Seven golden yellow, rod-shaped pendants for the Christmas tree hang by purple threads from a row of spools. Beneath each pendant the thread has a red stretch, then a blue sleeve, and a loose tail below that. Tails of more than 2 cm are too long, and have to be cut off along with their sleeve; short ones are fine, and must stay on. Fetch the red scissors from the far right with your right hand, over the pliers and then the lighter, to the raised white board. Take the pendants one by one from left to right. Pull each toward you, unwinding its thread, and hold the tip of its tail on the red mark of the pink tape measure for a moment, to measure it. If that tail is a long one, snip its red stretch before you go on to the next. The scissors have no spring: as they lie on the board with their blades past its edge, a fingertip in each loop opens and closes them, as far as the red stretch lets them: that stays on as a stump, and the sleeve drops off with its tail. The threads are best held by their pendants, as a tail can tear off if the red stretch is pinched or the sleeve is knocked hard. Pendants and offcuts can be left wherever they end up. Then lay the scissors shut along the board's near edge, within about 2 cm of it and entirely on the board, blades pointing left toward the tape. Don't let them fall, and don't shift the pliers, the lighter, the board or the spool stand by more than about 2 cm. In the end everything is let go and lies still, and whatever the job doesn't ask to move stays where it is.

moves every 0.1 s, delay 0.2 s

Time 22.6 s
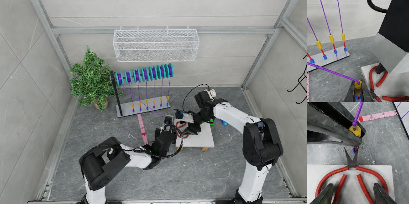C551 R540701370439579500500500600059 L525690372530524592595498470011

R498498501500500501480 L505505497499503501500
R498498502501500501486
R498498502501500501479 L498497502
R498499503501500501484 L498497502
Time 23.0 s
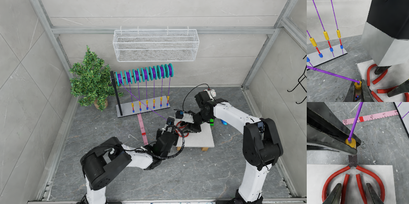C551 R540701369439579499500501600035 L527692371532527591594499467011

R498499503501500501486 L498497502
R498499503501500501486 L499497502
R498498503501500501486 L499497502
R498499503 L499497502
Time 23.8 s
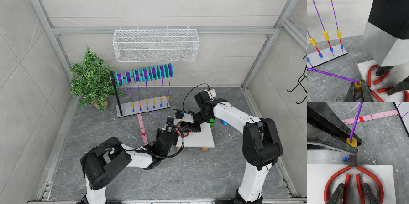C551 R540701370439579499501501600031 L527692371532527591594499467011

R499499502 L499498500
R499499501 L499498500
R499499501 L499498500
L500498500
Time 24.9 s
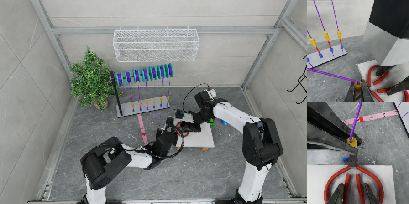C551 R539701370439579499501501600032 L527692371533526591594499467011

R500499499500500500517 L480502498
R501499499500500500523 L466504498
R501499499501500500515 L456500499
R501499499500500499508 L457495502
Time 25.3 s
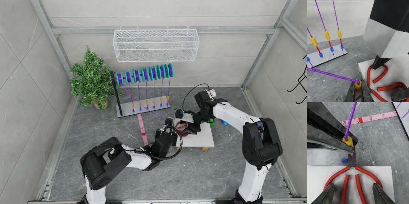C551 R539701370438579500501501600063 L525693370533526591594498466011

R501500498500500499511 L459497506501498500500
R502500498500500499511 L460502508501498500500
R502500497499500499506 L459508510501497501500
R502501496 L457511511500497501500
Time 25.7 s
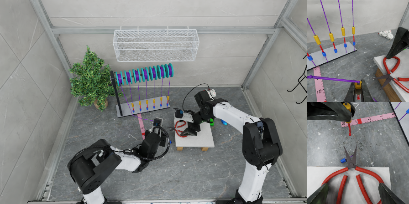C551 R539701371438578501501499600080 L512694371532526591595498467011

R502501496 L458509512501497500500
R502500497 L460509513501497500500
R502501497 L460512513501497500500
R502500497 L461515513501498501500
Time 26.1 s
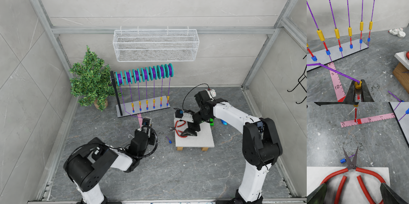C551 R539701371438578501501499600083 L498698374528526592596498472011

R502500497 L461519511500498501500
R502500497 L460519511500498501500
L461517511500498501500
L462516511500498501500
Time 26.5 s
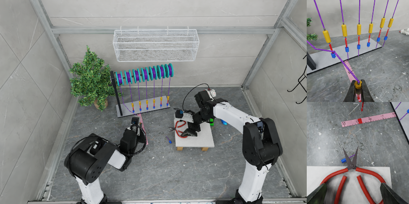C551 R539701370438578500501501600083 L485702379524525594597498476011

L462517510
L462519510500499501500
L474515506
L480514504
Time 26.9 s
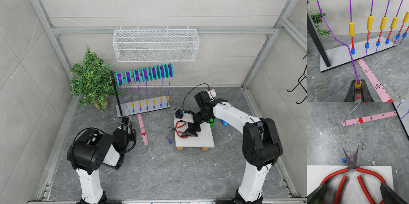C551 R539701370438579500501501600083 L474706383520525595598498480011

L483511504
L486512502499502501518
L489511501498500501518
L497509500497501501512
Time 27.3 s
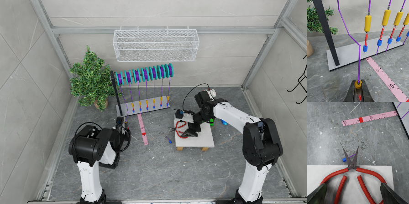C551 R539701370439579500501501600083 L467709385520523595598498480011

L498506500
L497507500
L497507500
L501500502
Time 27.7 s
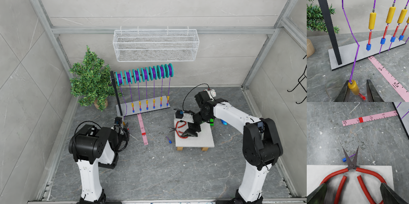C551 R539701370439579500501501600083 L465710385521523595598498479028

L506493505
L513482512
L518471519
L518472519
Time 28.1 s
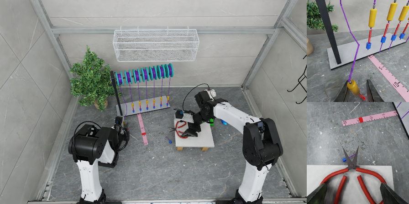C551 R539701370439579500501501600083 L465711386521526594598498478028

L514480521497497500500
L509488520495496500500
L506492517495496500500
L505490515496497500500
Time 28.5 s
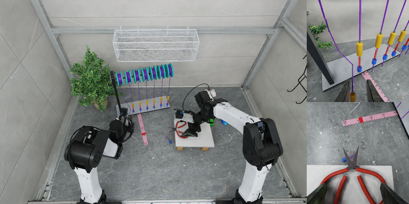C551 R539701370439579500501501600083 L472701394523522595597500477028

L503489513497497499500
L503487513498497499500
L502486512499497499500
L502488509
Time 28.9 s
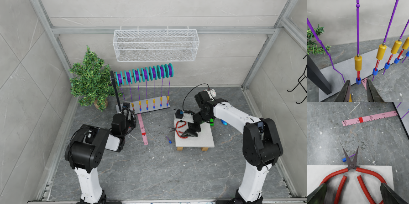C551 R539701370439579500501501600083 L474699400522525594597500478028

L501489508
L501490507
L501489507
L501490507
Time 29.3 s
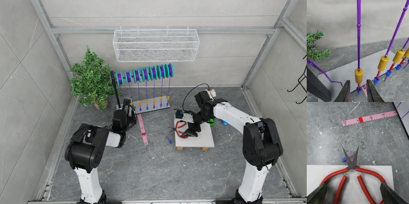C551 R539701370439579500501501600083 L474697403521525594598500478028

L501491506
L500493504
L500495502
L500496501
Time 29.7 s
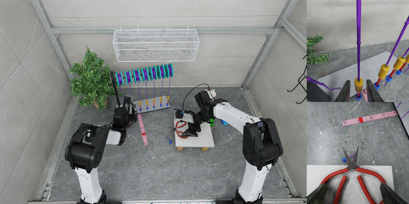C551 R539701370439579500501501600083 L475694405521525594598500478028

L500495501
L500495501
L500494501
L500494500
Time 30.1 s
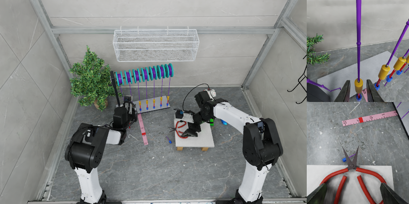C551 R539701370439579500501501600083 L475695405521526594598500478028

L500495500
L499495500
L499494500
L500494500
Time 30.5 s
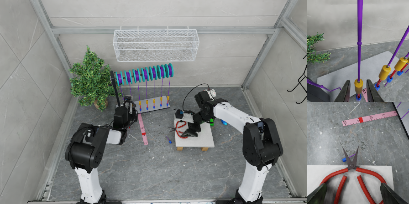C551 R539701370439579500501501600083 L475695405520527594598499480028

L500495500
L500498500
hold
hold
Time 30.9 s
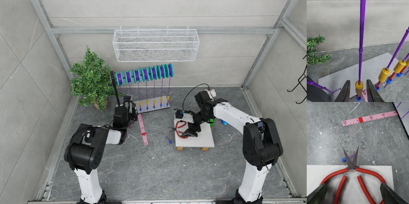C551 R539701370439579500501501600083 L475693405519526595598499480028

hold
L500501500500501500485
L500500500500501500485
L500501500500500500491
hold
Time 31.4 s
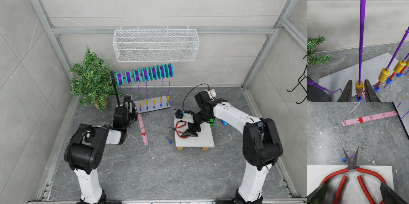C551 R539701370439579500501501600083 L475693405519526595598499480018

hold
hold
L500501500500500500495
L500500500500500500495
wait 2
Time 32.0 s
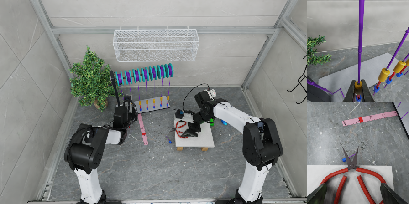C551 R539701370439579500501501600083 L475693405519526595598499480011

hold
L505504491500502500500
L509506482
L516510470500504500500
L521513462499505500500
L520513461499505500500
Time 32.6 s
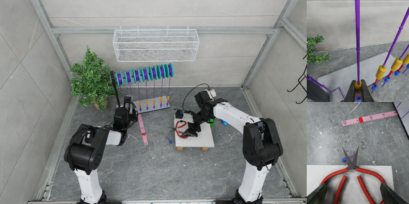C551 R539701370439579500501501600083 L477694403521525594598499479011

L518514461500504500500
L516513463500504500500
L515513465500503500500
L511510473500502499500
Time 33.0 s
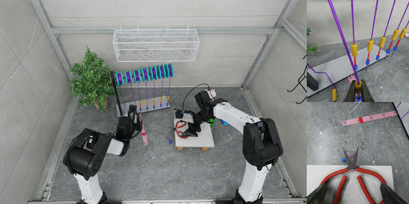C551 R539701370439579500501501600083 L484697391527526593596499472011

L508509478500502499500
L506508481
L505510482
L505510484499501500500
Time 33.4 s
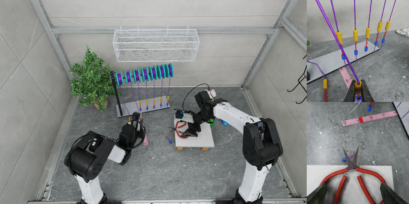C551 R539701370439579500501501600083 L489700383531525592595499468011

L502510488
L500512491
L499515493
L500519493
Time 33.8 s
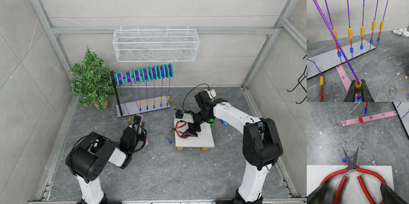C551 R539701370439579500501501600083 L490700380532524592594499467011

L499523493497500501500
L499523492496500502500
L499520492496501502500
L499516493497501501500
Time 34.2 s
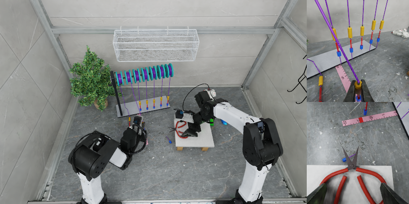C551 R539701370439579500501501600083 L491702380532523592595498467011

L499515493497501501500
L499516494496500502500
L499516494496500502500
L499516494496500502500
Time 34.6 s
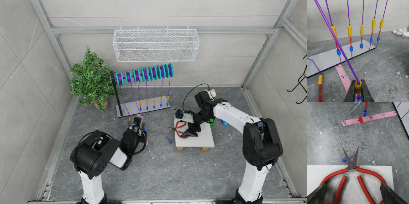C551 R539701370439579500501501600083 L491702379532522592595498467011

L499515494496501502500
L499511495497500501500
L500505498
hold
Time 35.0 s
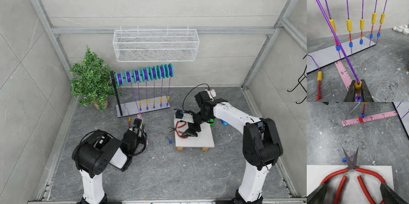C551 R539701370439579500501501600083 L490705378532525591594499467011

hold
hold
hold
L494495503
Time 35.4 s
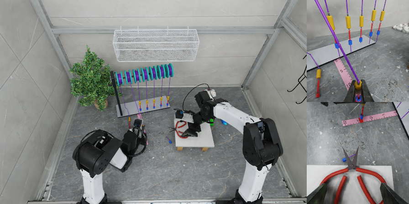C551 R539701370439579500501501600083 L491706378532526591594498467011

L489491507
L477493514500495500500
L467494521501490500500
L474492518502492500500
L476495520503493500500
L475500521502494500500
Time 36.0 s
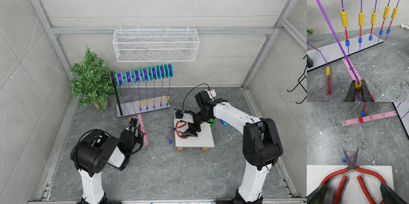C551 R539701370439579500501501600083 L484707380526528592596498473011

L474504522502495500500
L477506519502498500500
L489501513503501500518
L498494509504503500518
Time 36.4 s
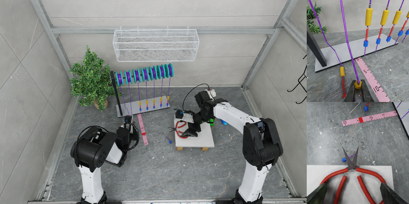C551 R539701370439579500501501600083 L475710385518529594598498481011

L502488507505503500511
L502486507506502500500
L501487507505502500500
L500488507505501500500
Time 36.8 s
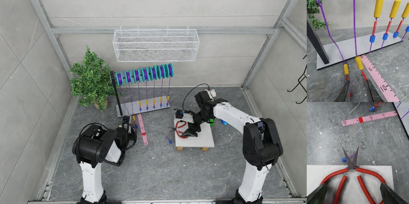C551 R539701370439579500501501600083 L473712386519530594598498481028

L505484508504501500500
L509480507
L518472514
L525465520
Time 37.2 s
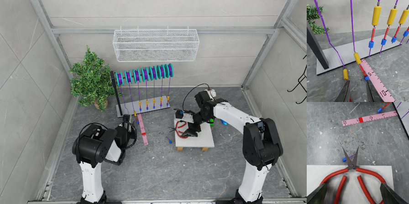C551 R539701370439579500501501600083 L474710388520526594598498480028

L526465526
L521474527497498501500
L511486525494497502500
L506490524493497502500
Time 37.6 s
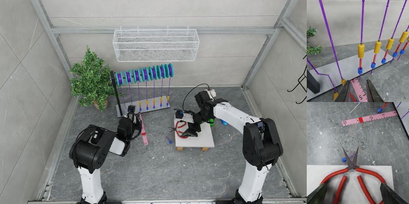C551 R539701370439579500501501600083 L482697397523520595597498477028

L505492520494498501500
L503494518494498501500
L501501510494498501500
L501507503494499501500
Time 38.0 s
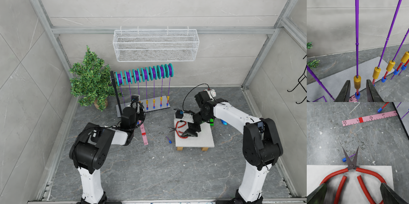C551 R539701370439579500501501600083 L485690406522521595597499478028

L499512499494499501500
L499511498495499501500
L499509499496498501500
L498507499497498500500
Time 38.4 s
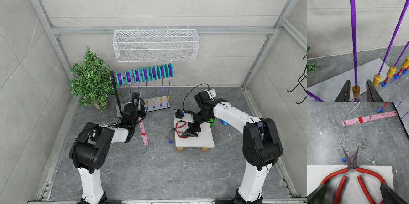C551 R539701370439579500501501600083 L486689408522523595598499478028

L499506499497499500500
L499504500
L500502500
hold
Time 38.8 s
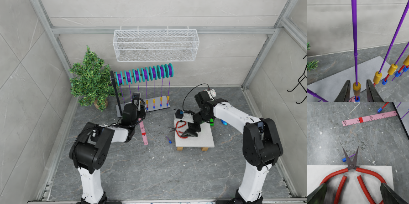C551 R539701370439579500501501600083 L486691407521525594598499478028

hold
hold
hold
hold
